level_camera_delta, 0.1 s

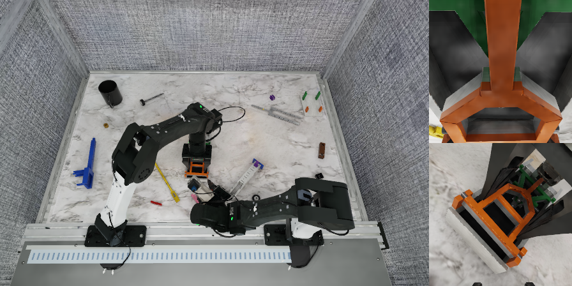R -12 853 302, -30 49 82, 71 -46 54, 30. L -50 873 378, -3 94 -35, 100 2 -5, 53. Camera 923, 2 87 48, 100 -2 0

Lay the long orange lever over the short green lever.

R500500500500500500499 L500500499500500496460
